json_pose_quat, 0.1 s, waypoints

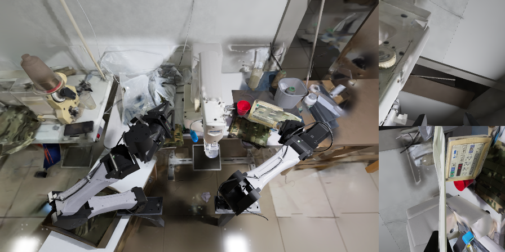R 265 -411 283, 88 -4 -47, -45 21 -87, 3. L 227 52 454, 93 -36 -3, 15 30 94, 41. Camera -192 -28 985, 54 1 -84, -1 -100 -3
{"right": {"position": [0.265, -0.411, 0.283], "rotation": [0.390, -0.532, 0.672, -0.337], "gripper": 0.003}, "left": {"position": [0.227, 0.052, 0.454], "rotation": [0.634, 0.515, 0.500, 0.289], "gripper": 0.041}}

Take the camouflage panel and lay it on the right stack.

{"right": {"position": [0.277, -0.416, 0.247], "rotation": [0.420, -0.527, 0.646, -0.359], "gripper": 0.000}, "left": {"position": [0.227, 0.052, 0.451], "rotation": [0.617, 0.476, 0.532, 0.331]}}
